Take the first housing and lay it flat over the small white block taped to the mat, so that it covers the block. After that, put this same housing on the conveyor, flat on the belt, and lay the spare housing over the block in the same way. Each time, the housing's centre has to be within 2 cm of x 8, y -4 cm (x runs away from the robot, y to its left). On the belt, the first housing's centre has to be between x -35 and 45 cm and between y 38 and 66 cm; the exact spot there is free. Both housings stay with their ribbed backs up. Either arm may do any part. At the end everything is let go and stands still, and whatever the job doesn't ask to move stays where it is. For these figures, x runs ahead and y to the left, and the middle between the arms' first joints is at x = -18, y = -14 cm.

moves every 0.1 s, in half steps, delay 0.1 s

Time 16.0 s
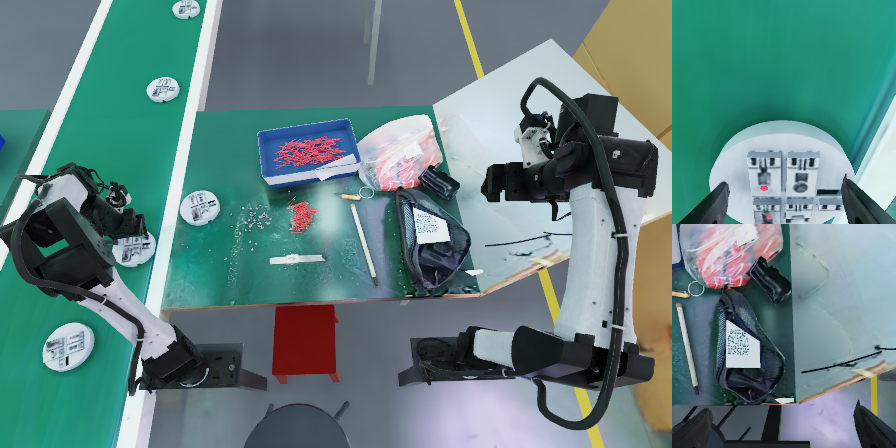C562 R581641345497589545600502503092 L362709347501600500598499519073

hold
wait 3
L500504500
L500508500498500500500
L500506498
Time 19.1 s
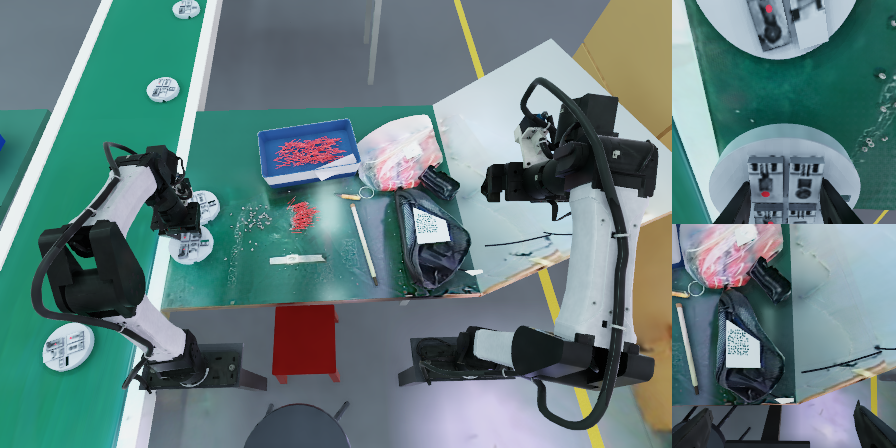C562 R581641345497589545600502503092 L410695344501600493599500512043

L653474493512484501490
L653476493512484499490
L655476493512484497490
L655480497512484497490
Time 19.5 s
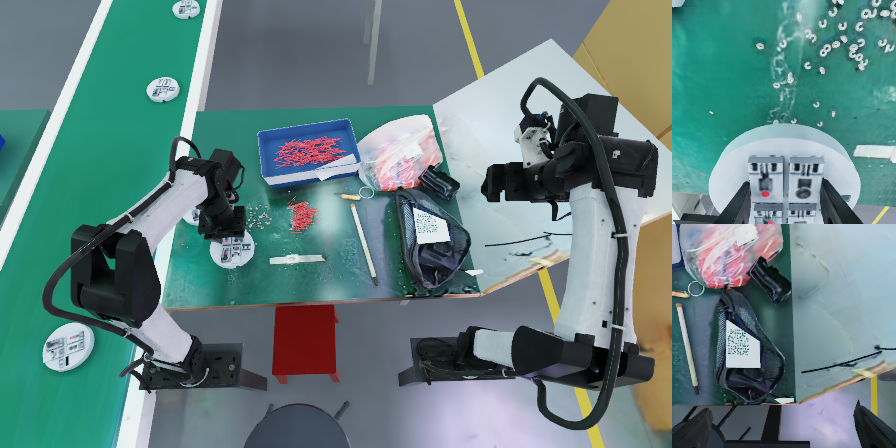C562 R581641345497589545600502503092 L436695341498600493599503512043

L658484505512484495490
L638502506510484495490
L618516507508484495490
L576534508508486495490
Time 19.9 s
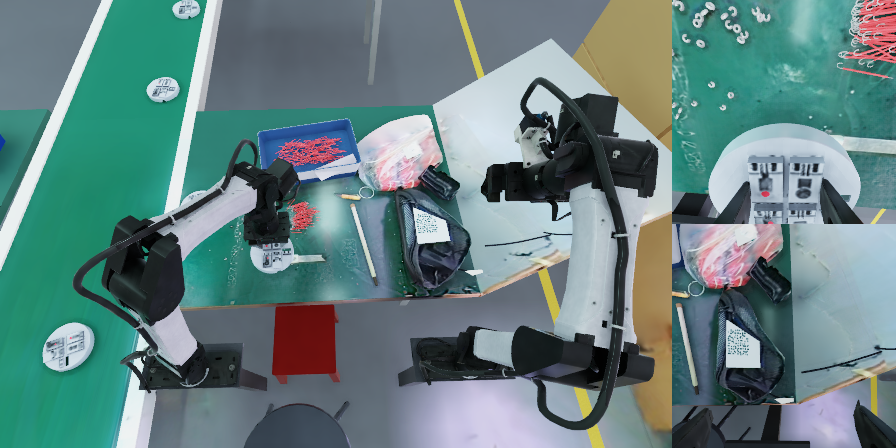C562 R581641345497589545600502503092 L460697339497600495599504513043

L545546511508488495490
L520536507506492494490
L502532494
L502514494
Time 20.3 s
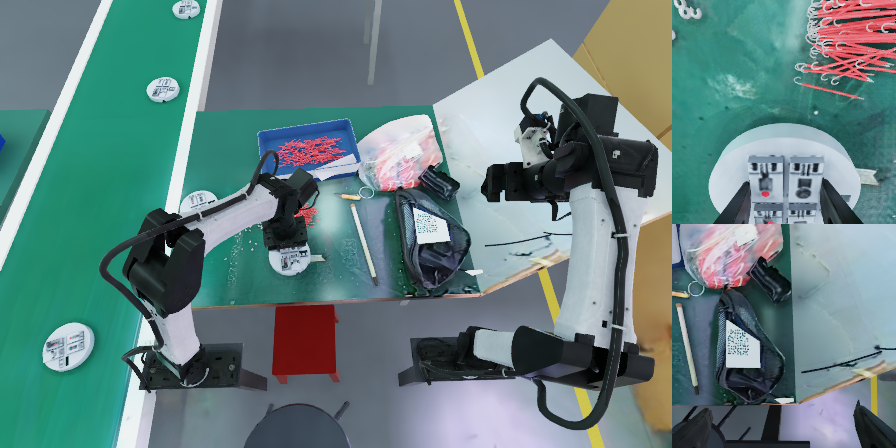C562 R581641345497589545600502503092 L467706340499600498598502518043

L504500496
L506494498
L506494500
L506492500
L506492498
L506492498
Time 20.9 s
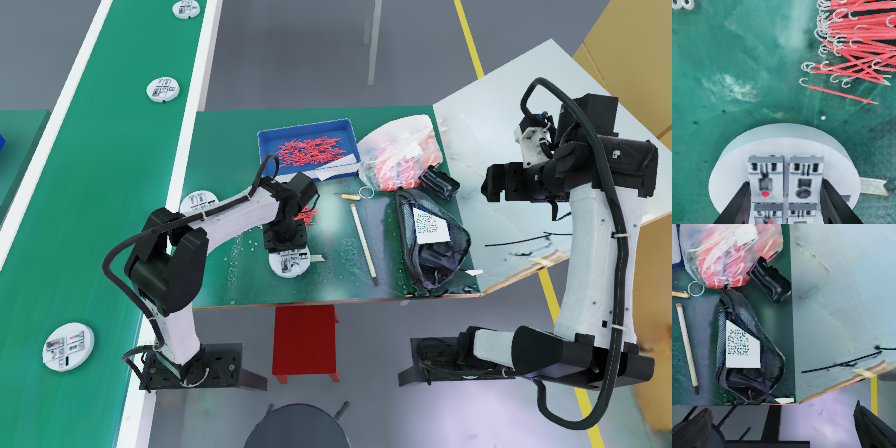C562 R581641345497589545600502503092 L467708340498600498598502519043

L506492498
L504492500
L502492502
L502492500
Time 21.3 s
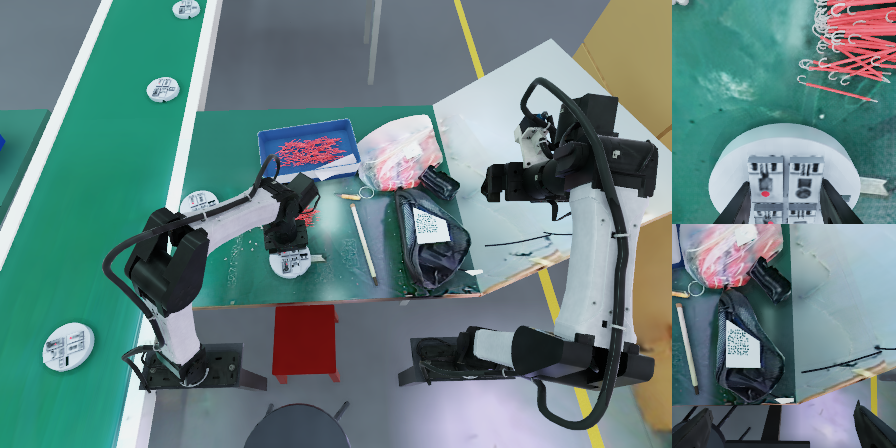C562 R581641345497589545600502503092 L467708340498600498598502519043

L502492502
L502490502
L502494502
L502498502
L500502502
L500506500
L500504500498498500531
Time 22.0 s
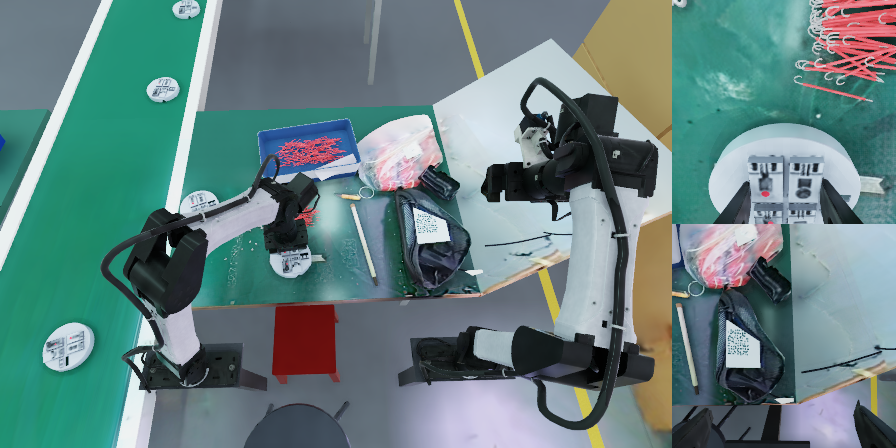C562 R581641345497589545600502503092 L468708340499600499598501519043

L498502500498498500531
L498502500498500500519
hold
hold
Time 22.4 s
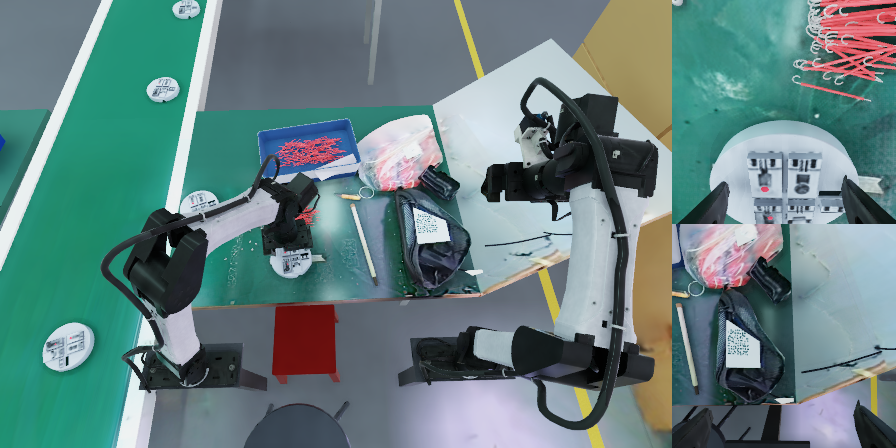C562 R581641345497589545600502503092 L468708340500600499598500519073

hold
L503488508504500498500
L511474517508500495500
L503462508504500498500
L498450500500500502500
L500454502
L505468510
L505480512
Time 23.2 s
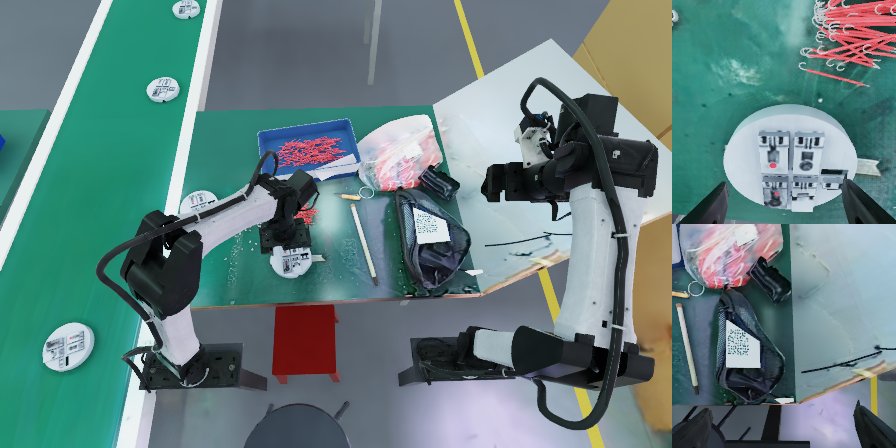C562 R581641345497589545600502503092 L467704339499600497598502519073

L505482510
L505482510
L505484510
L503486510
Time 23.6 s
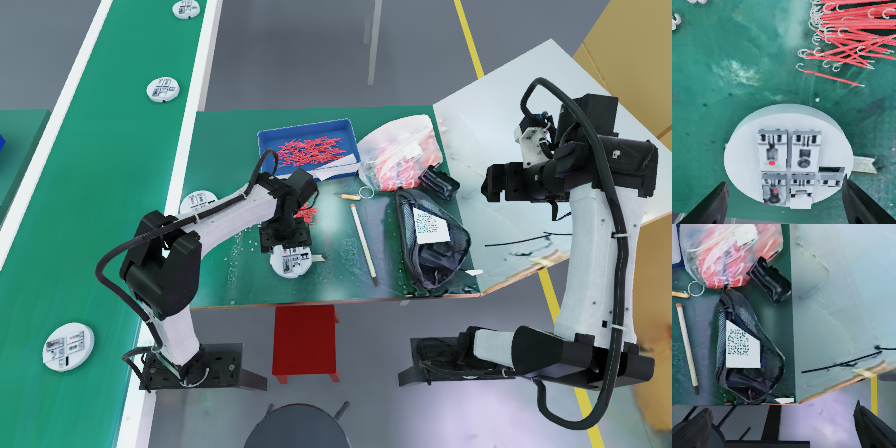C562 R581641345497589545600502503092 L468703339499600497598501519073

L502490506
L500494504
hold
hold
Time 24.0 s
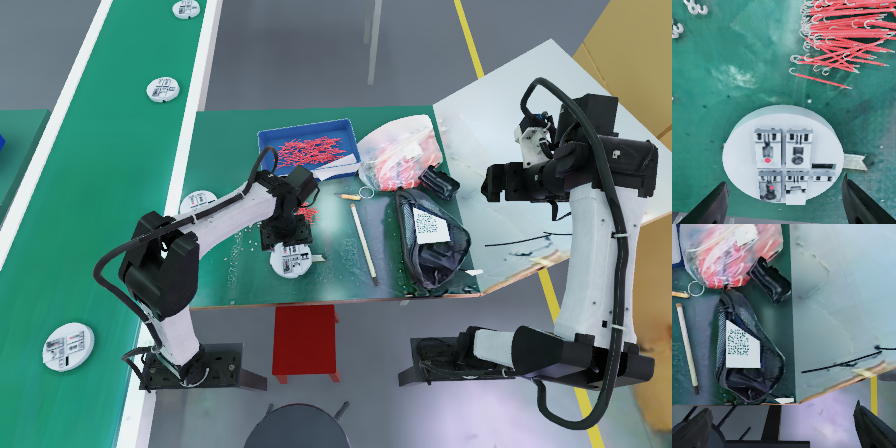C562 R581641345497589545600502503092 L468701340500600499598500519073

hold
L498516502
L498532500
L496542498
L493552489
L489546485494500504500
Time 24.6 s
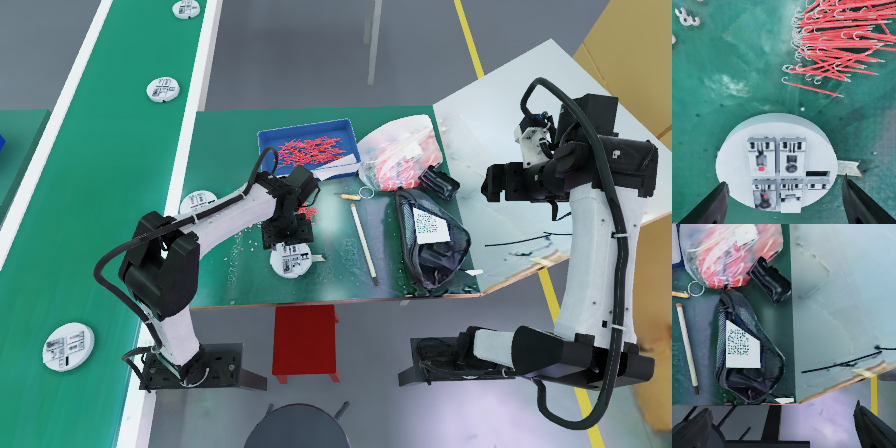C562 R581641345497589545600502503092 L469703341502600502598498519073

L489538485492500505500
L489534485492500505500
L491532487494500506500
L491532487494500506500
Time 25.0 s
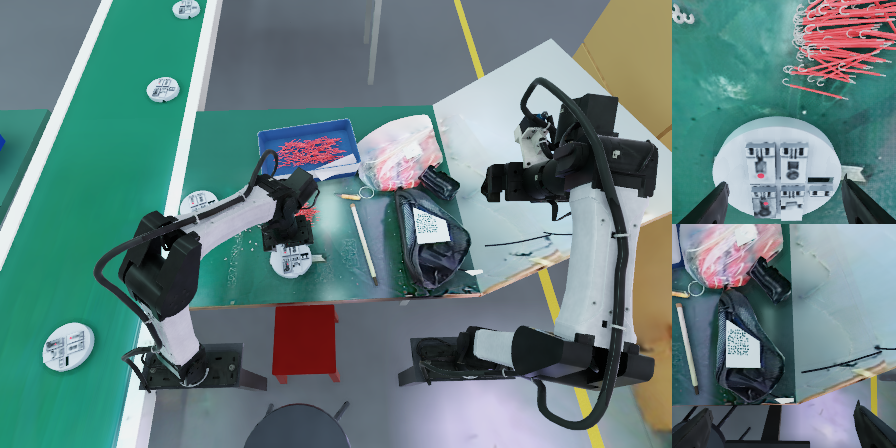C562 R581641345497589545600502503092 L469704341502600502598498519073

L491532487492500505500
L491528489494500506500
L495522492494500504500
L496516494
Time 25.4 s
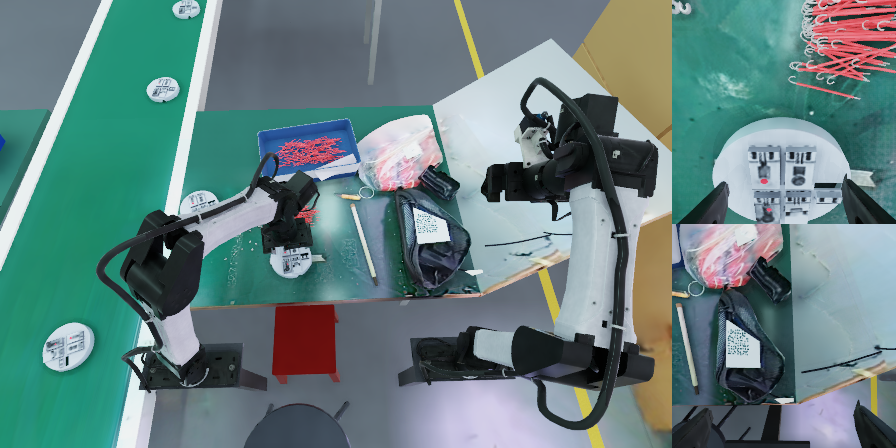C562 R581641345497589545600502503092 L468706340501600500598499519073

L498508498
hold
hold
hold
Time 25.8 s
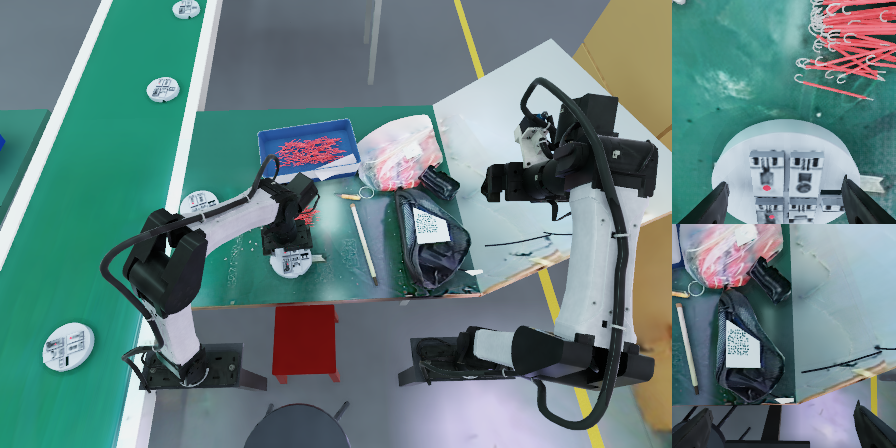C562 R581641345497589545600502503092 L468708340500600499598501519073

L500504500
L502506500
L500506498
hold
hold
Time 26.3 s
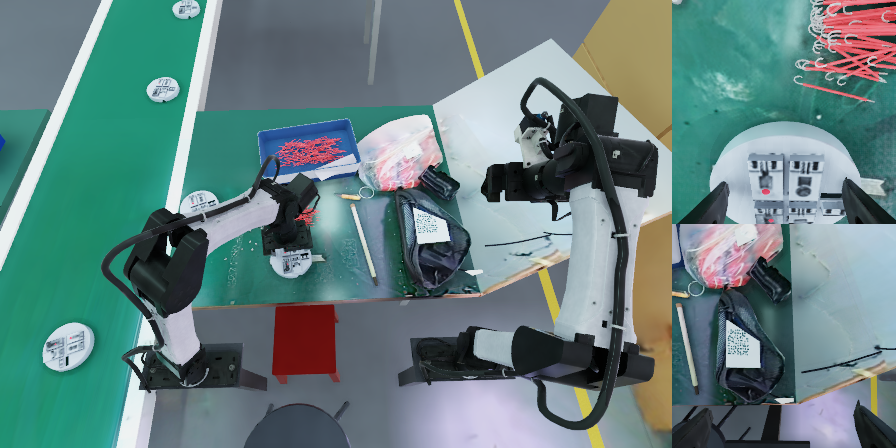C562 R581641345497589545600502503092 L468708340500600499598501519073

hold
L500502498500500500460
L500502498500500500460
L494502496500500502479
L496500498500500502489
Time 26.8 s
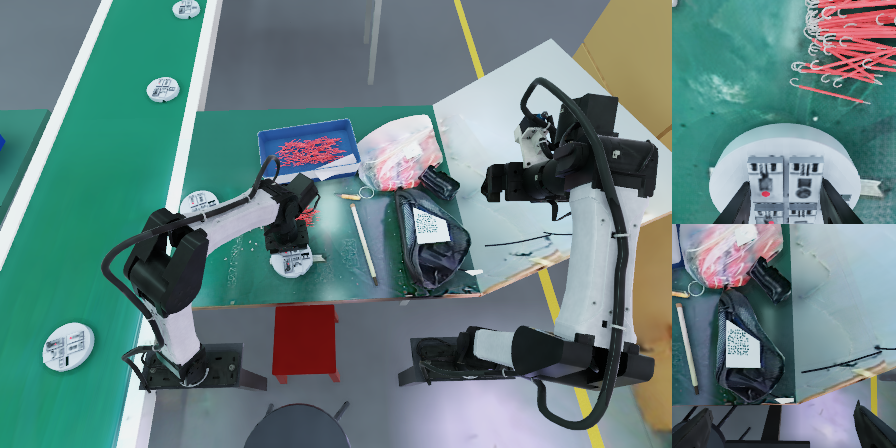C562 R581641345497589545600502503092 L468708340501600499598500519043

L496500496498500502489
L496500498500500502489
L504484506504500498490
L509468515508500495490
L501438514508498495490
L493406516510498495490
L457394517511500493490
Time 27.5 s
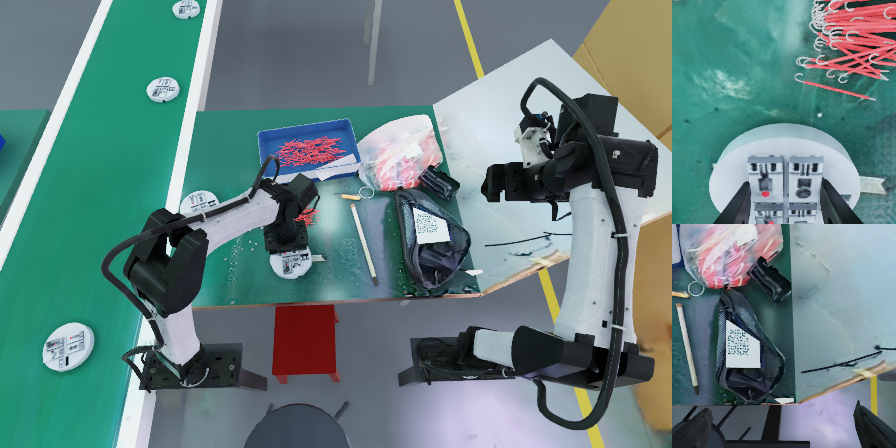C562 R581641345497589545600502503092 L467707338498600496598502519043

L429390533517500489490
L383412532515502491490
L360442520510506495490
L343466505506510498490
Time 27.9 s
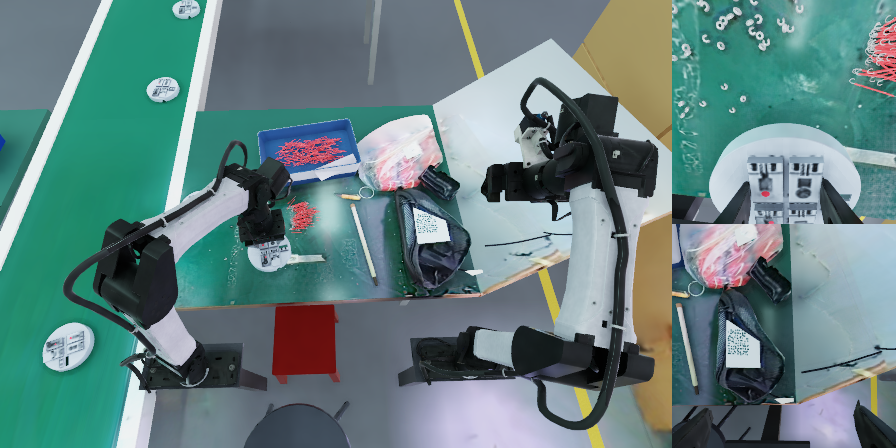C562 R581641345497589545600502503092 L452696340500600498597501524043

L340474496502514498490
L342474501504516498490
L343472505508518499490
L345474507510520499490
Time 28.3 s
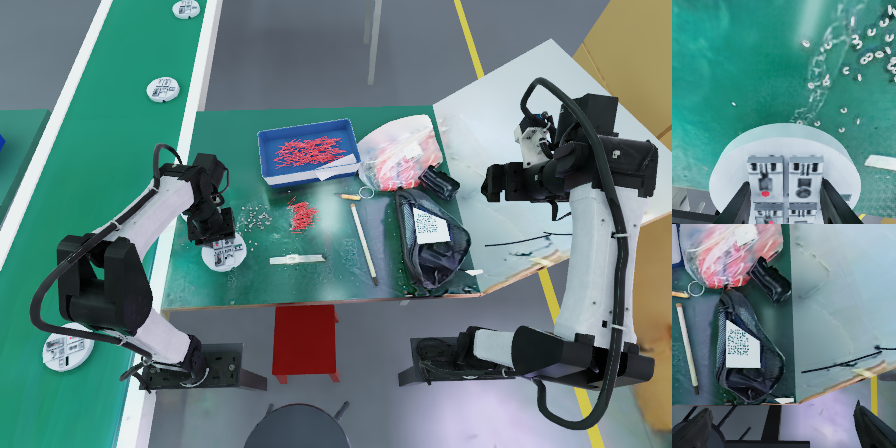C562 R581641345497589545600502503092 L424696339500600495596501527043

L343474507510520499490
L343474507510520499490
L341474512510520501490
L338476522510520501490
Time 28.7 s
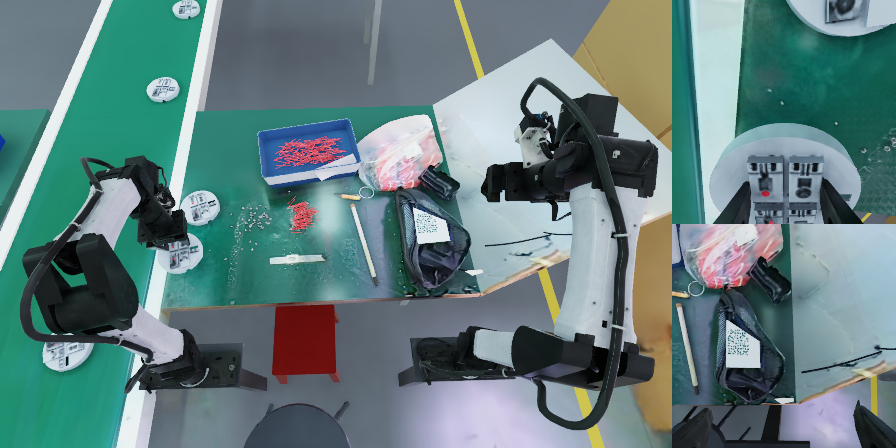C562 R581641345497589545600502503092 L397695338502600495596500528043

L336478522510520503490
L336482520510520503490
L336484520510518503490
L358500520508518503490
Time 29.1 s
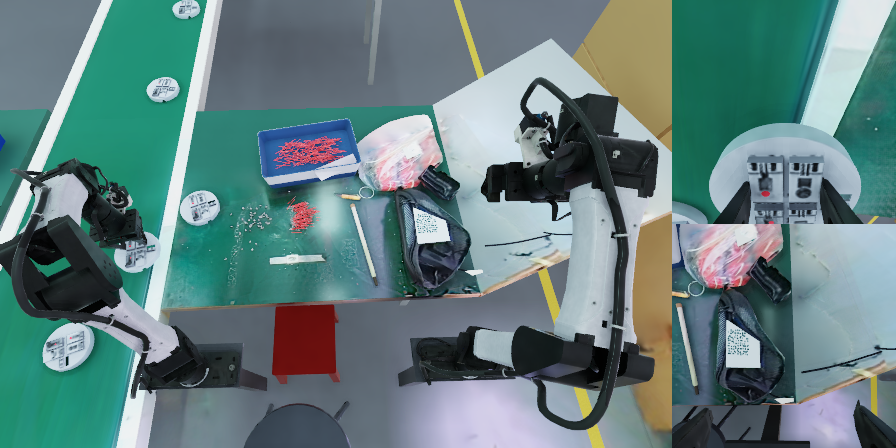C562 R581641345497589545600502503092 L370696338503600496597498526043

L380518517508516505490
L427538517508514505490
L455548519510512505490
L477536518510510505490
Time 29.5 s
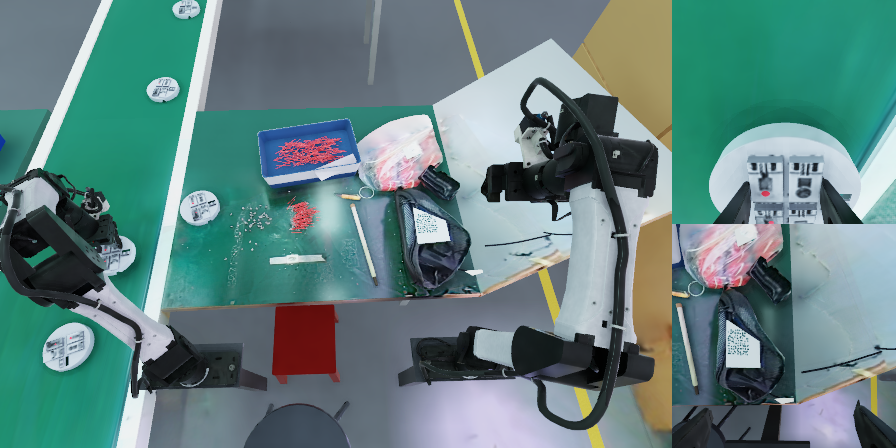C562 R581641345497589545600502503092 L354703339503600497597498522043

L492532505504506500490
L492516505
L489502507
L489494509506502500490
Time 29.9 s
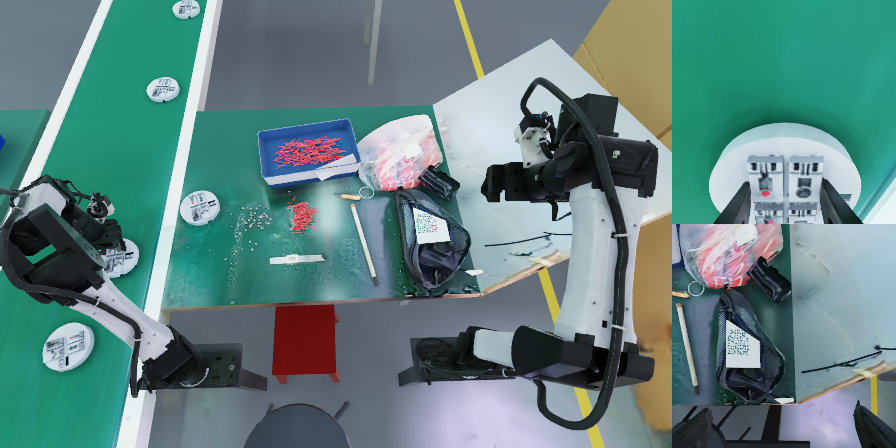C562 R581641345497589545600502503092 L353708339502600497598498520043

L487494509506502500490
L487494509506502502490
L487494509506502502490
L489492509
L493492508
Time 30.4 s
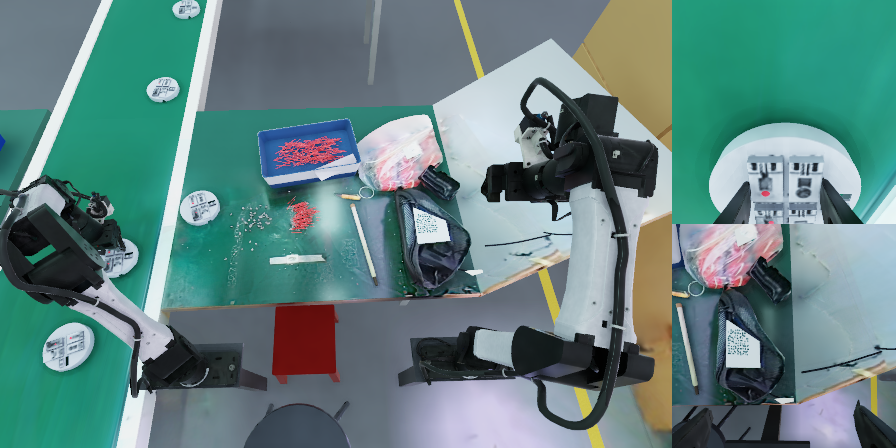C562 R581641345497589545600502503092 L353709339502600497598499520043

L493492508
L493492508
L493492510
L495494508
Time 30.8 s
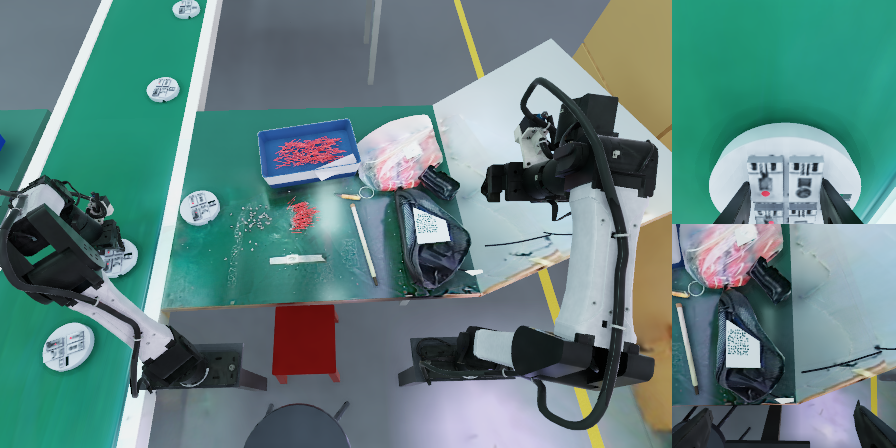C562 R581641345497589545600502503092 L352708339502600498598499519043

L498496506
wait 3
L500504502
L502508502
L502510500
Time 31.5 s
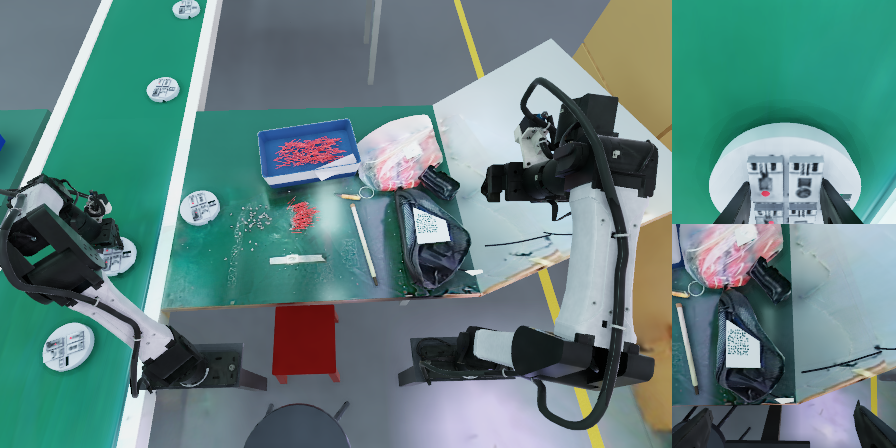C562 R581641345497589545600502503092 L351708340501600499598499519043

L504512496
L506512494498500496531
L506512494496500496531
L507512492496500496519
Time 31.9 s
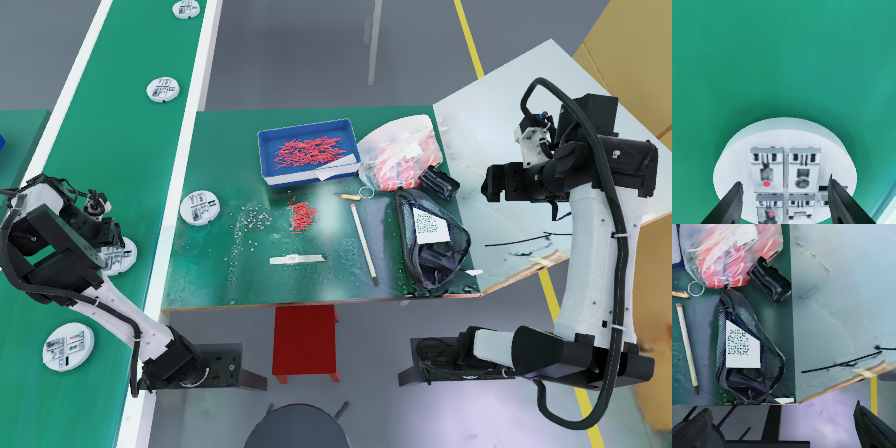C562 R581641345497589545600502503092 L351708341500600501598500519063

L507510492
L506508494
L506506494
L498492500502500502500
L491474509508500507500
L495446512506500506500
L501418516506498506500
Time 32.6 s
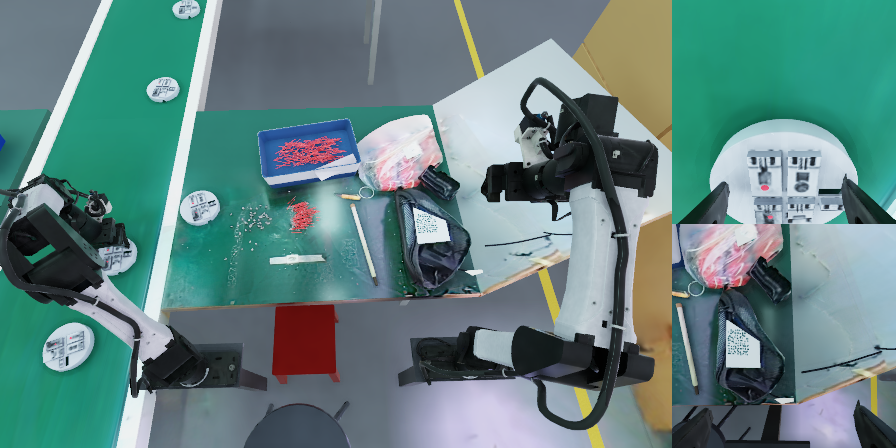C562 R581641345497589545600502503092 L351708341501600500598499519073

L531406536506496506500
L560410558508492507500
L600426581506486504500
L621440595506478504500
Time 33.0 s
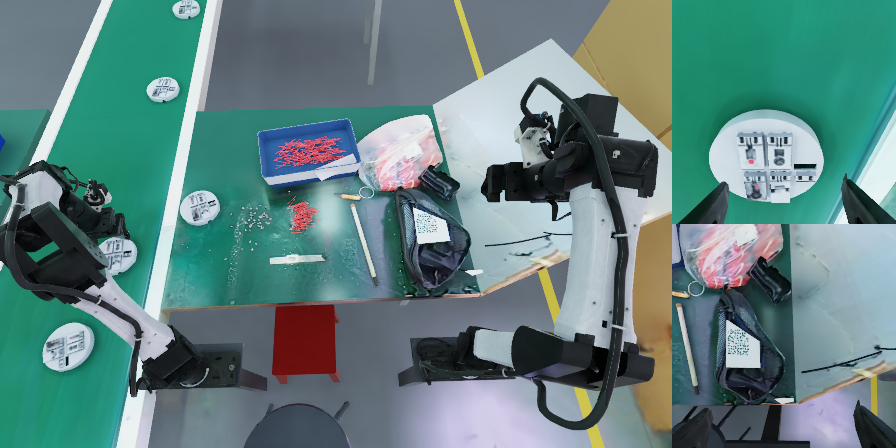C562 R581641345497589545600502503092 L357700345502600498598498519073

L631454598506470504500
L634466594504464502500
L630480594502464502500
L628496593500464500500
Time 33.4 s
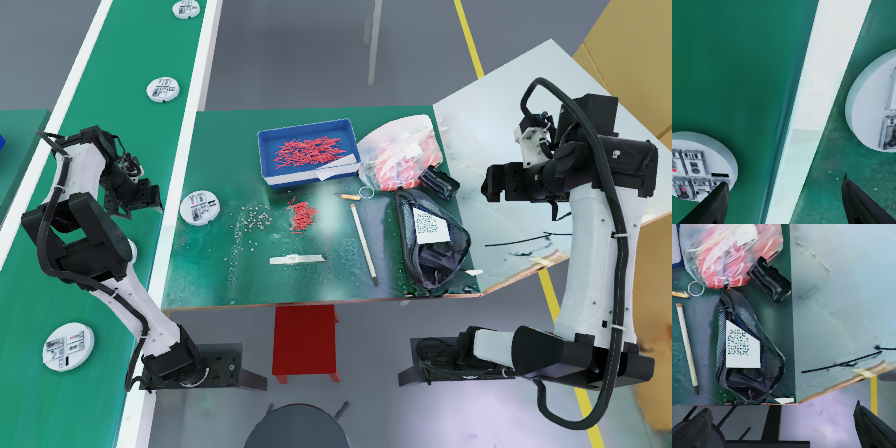C562 R581641345497589545600502503092 L378694362501600500597499526073

L612518582498470500500
L599528569498476500500
L565532545500482502500
L538534523500486502500
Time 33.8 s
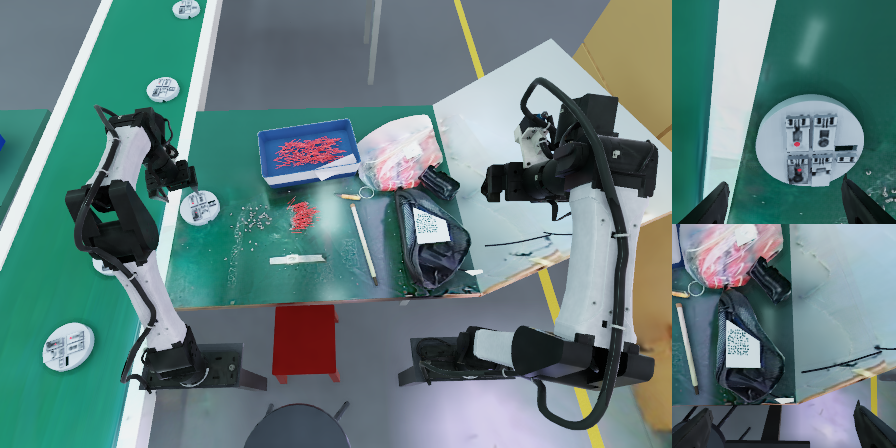C562 R581641345497589545600502503092 L396698375501600499594499535073

L517518511500490502500
L510512503498492502500
L508510497498494502500
L506506498
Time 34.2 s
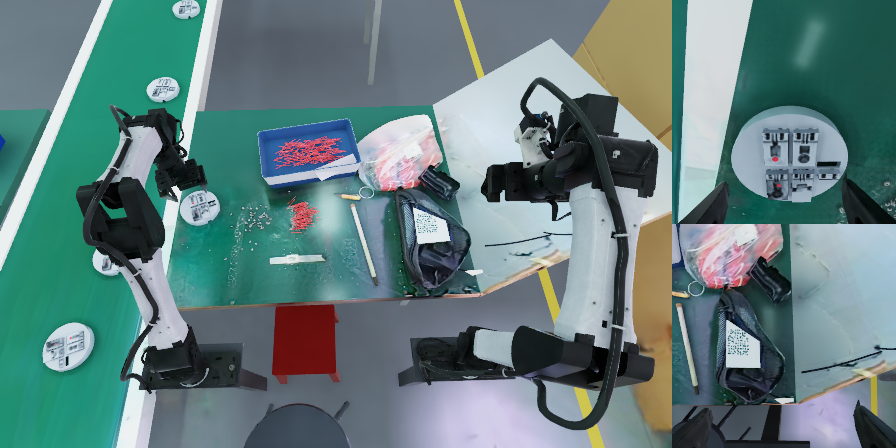C562 R581641345497589545600502503092 L399700377501600499592499539073

L508504497
L506504496
L506504496
L506502498
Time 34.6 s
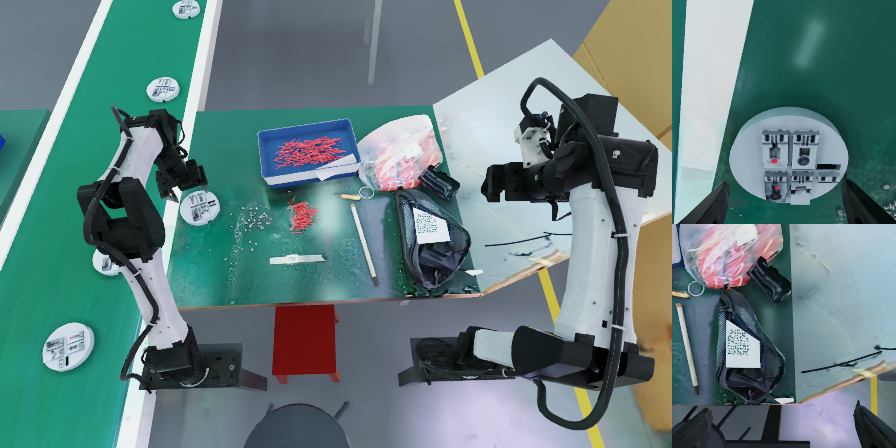C562 R581641345497589545600502503092 L399701377501600499591499540073

L504500498
hold
hold
L498496500
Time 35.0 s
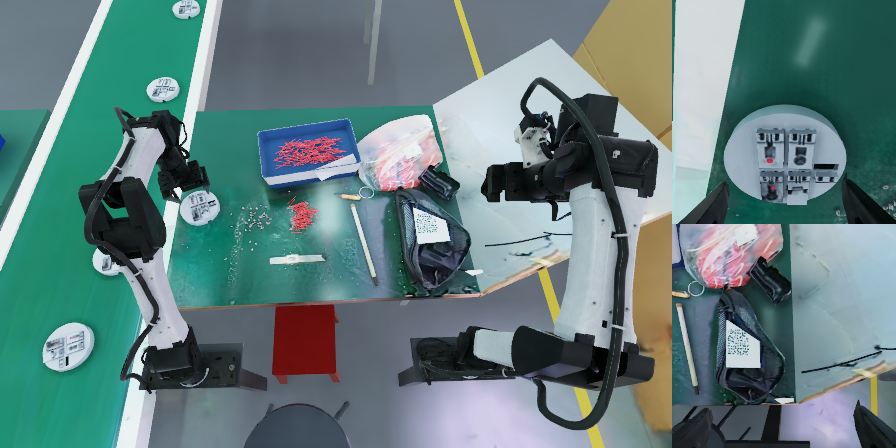C562 R581641345497589545600502503092 L400702377501600498591499541073

L498496500
L498496500
L498496500
L498496500
L498494500
L500494502
L500494502
L500504502
L502512502
L502526500
L502532498
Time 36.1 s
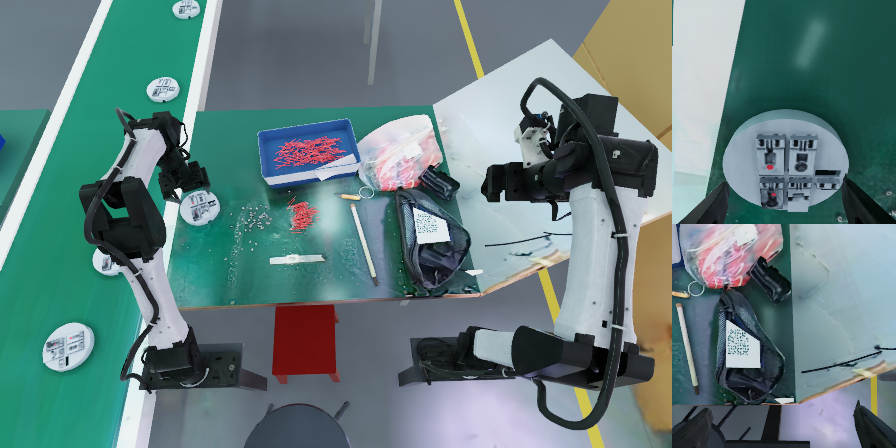C562 R581641345497589545600502503092 L400703377501600499591500540073

L502528498
L502524496
L502518498
L502514496
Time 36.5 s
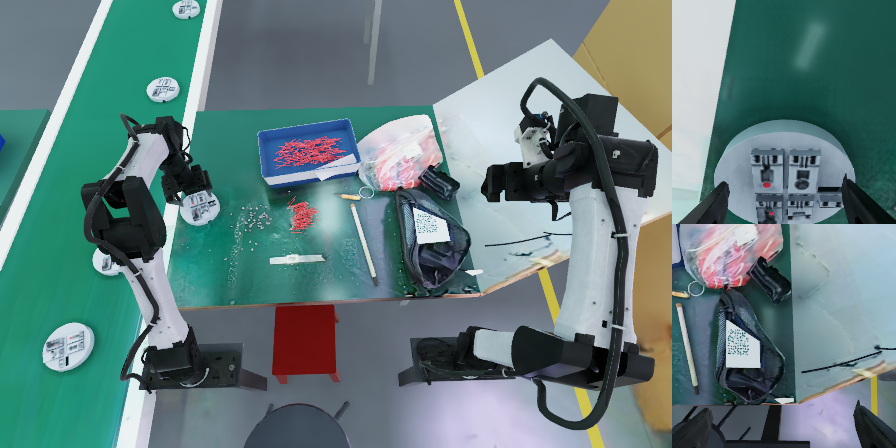C562 R581641345497589545600502503092 L400707378501600500592499540073

L502510498
L502510496
L502510498
L502510498
L500508498
L500508498
L500508498
L500508498
L500508498
L500508498
L500506498
L500506498
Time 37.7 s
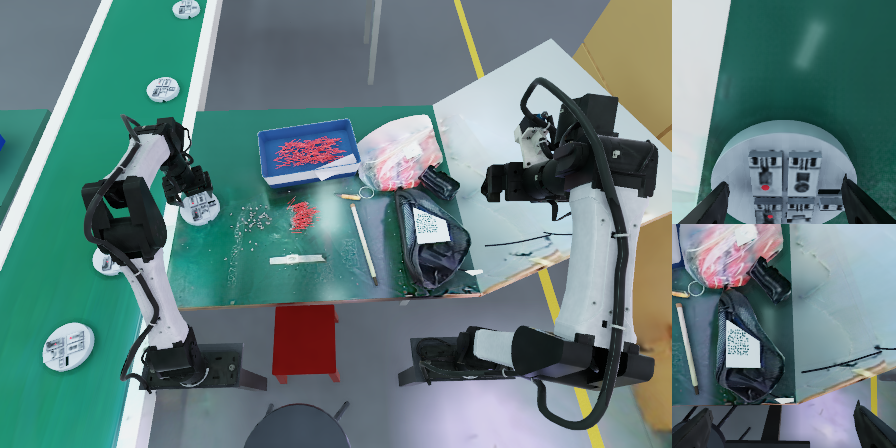C562 R581641345497589545600502503092 L400707377501600500592500540073

L500504500
hold
hold
hold
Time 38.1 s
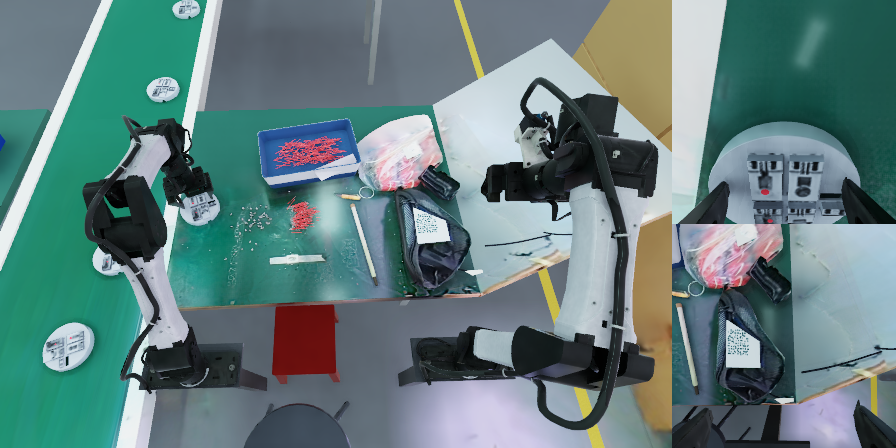C562 R581641345497589545600502503092 L400708377501600499592500540073

hold
L500498502500502500460
L500498502500502500460
L500498502500502500480
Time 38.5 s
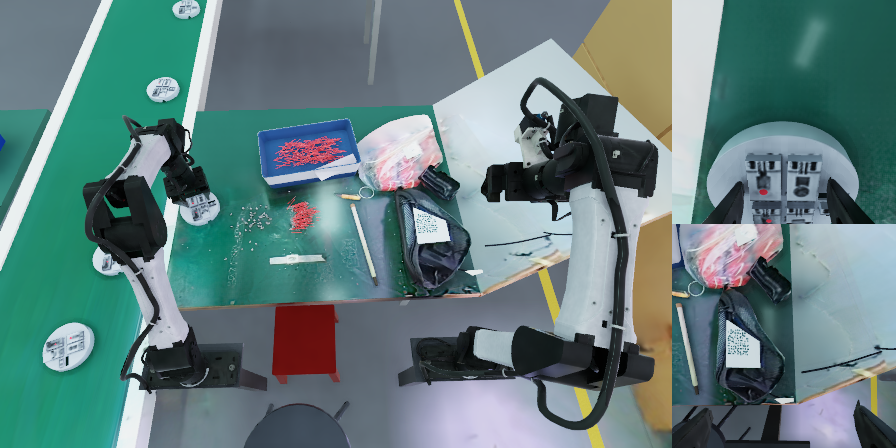C562 R581641345497589545600502503092 L400708377501600499592499540048

L498498500500500500489
L498498500500500500490
L498498500500502500490
L495482510506502500490
L494466522512500503490
L503434516512500503490
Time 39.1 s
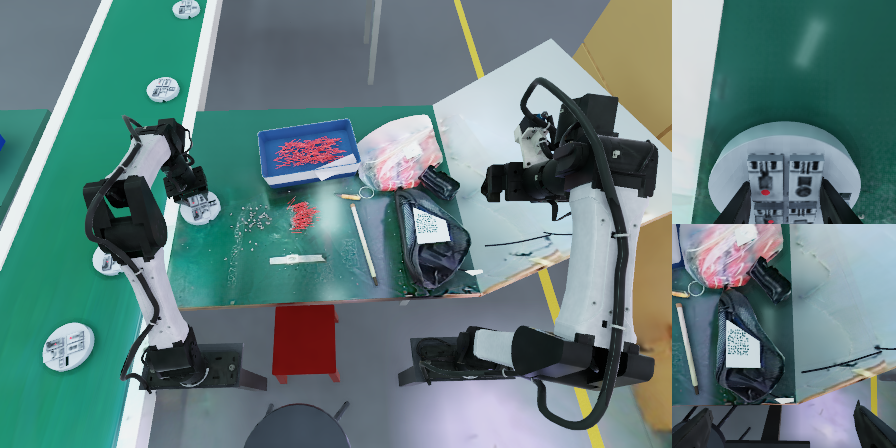C562 R581641345497589545600502503092 L400708377501600499592499540043

L509406509510500501490
L547402483508500501490
L583404468510500501490
L621420439508500501490
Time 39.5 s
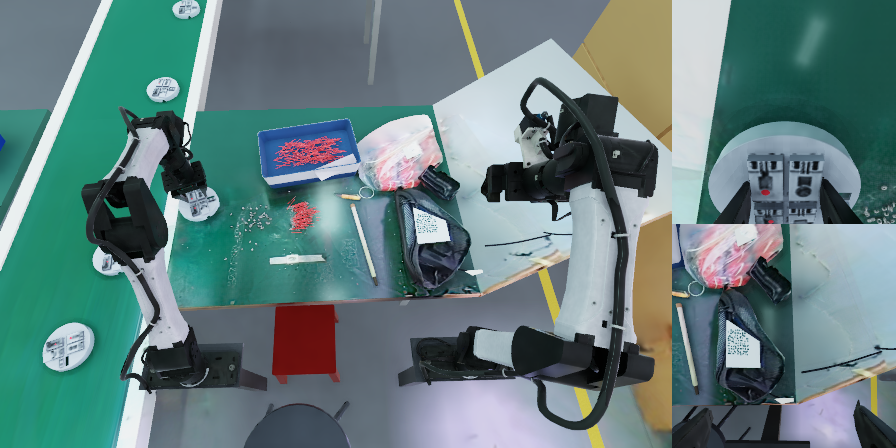C562 R581641345497589545600502503092 L403701377500600498592500539043

L640438416506498498490
L643458406502494498490
L639470410502490498490
L639474414506488498490
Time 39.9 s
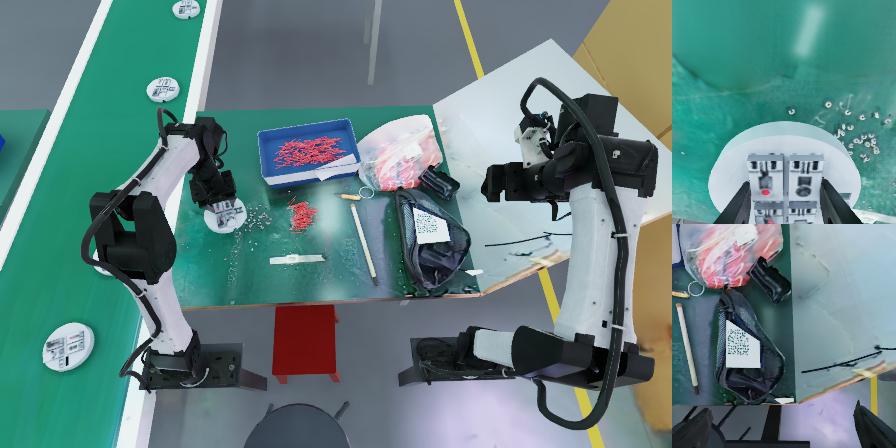C562 R581641345497589545600502503092 L427695363500600495594502534043

L638474418508488499490
L638474420510486497490
L634478422510486497490
L611498432508484497490
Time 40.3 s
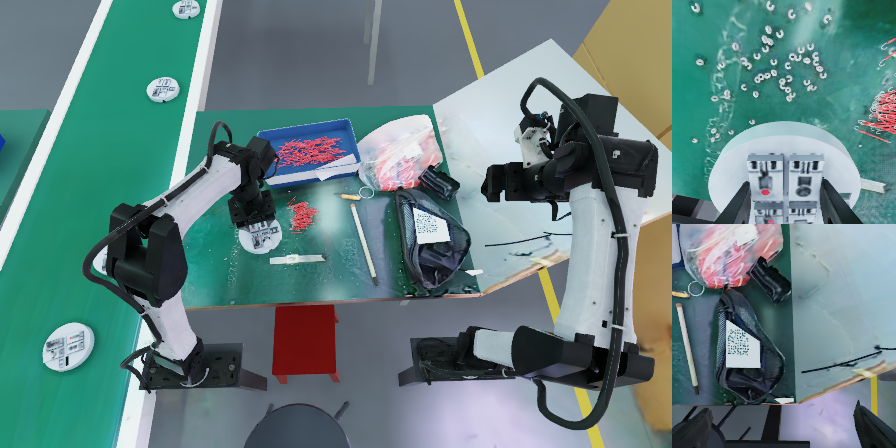C562 R581641345497589545600502503092 L452695349498600495595503532043

L592516443506484496490
L553538464506484496490
L524552478504486496490
L501548486500488498490
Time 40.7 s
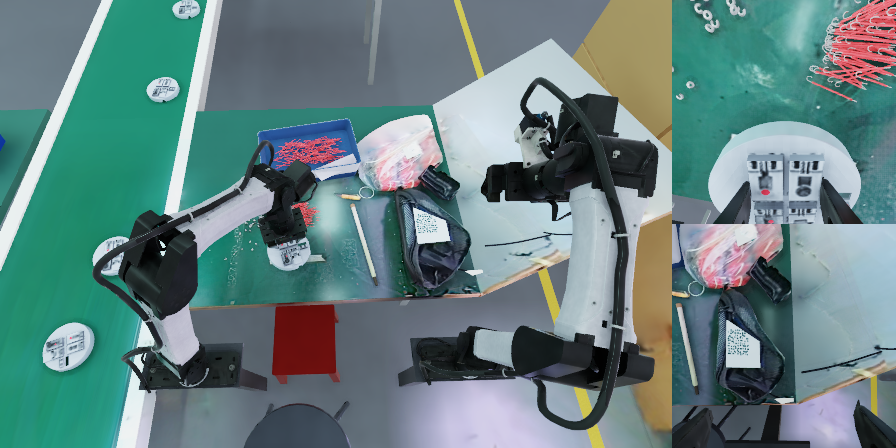C562 R581641345497589545600502503092 L467700341499600499594501535043

L495538488498492500490
L497522492
L497512492
L496506494
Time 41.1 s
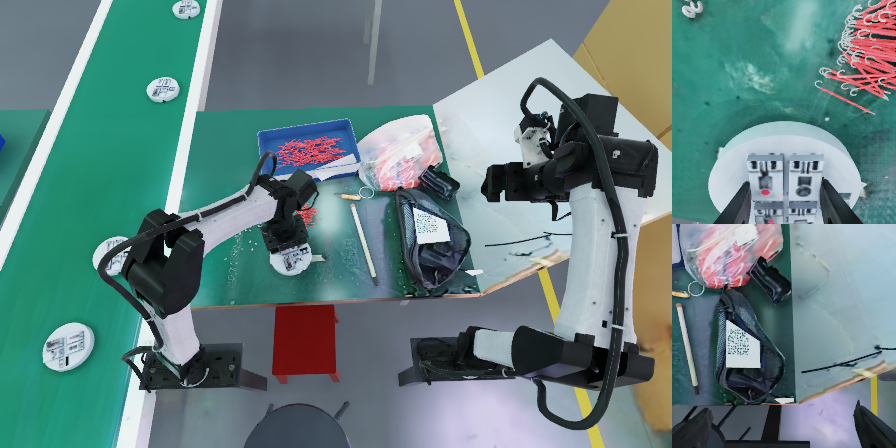C562 R581641345497589545600502503092 L467705340499600499593501538043

L496504494
L496504494
L498500496
hold
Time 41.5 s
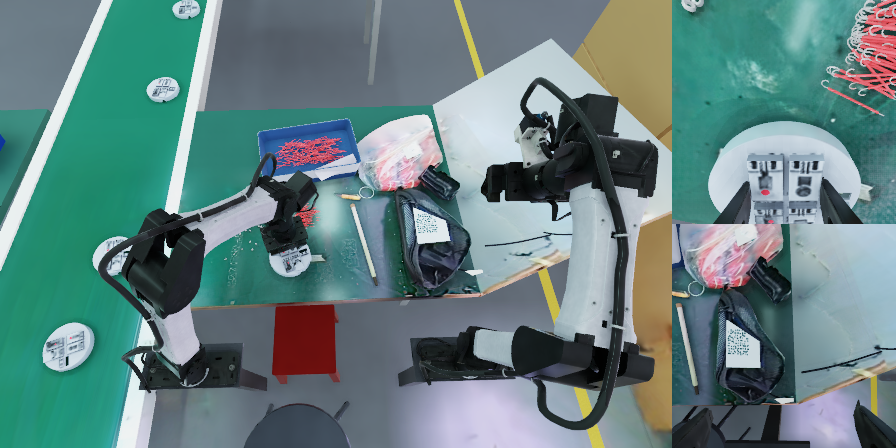C562 R581641345497589545600502503092 L467706340499600498592502538043

L500496498
L502496498
L502494500
L502492502
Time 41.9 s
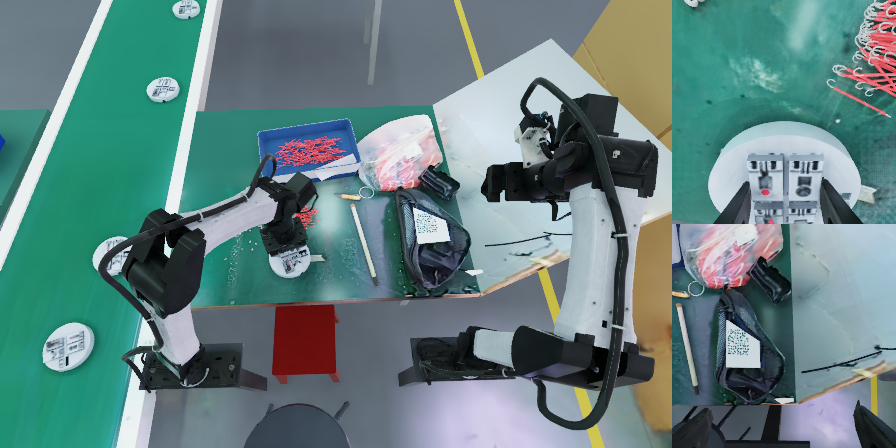C562 R581641345497589545600502503092 L466707339499600498592502539043

L502492502
L504494502
L504498500
L502504502
L502506500
L498506498
L498504498500500500531
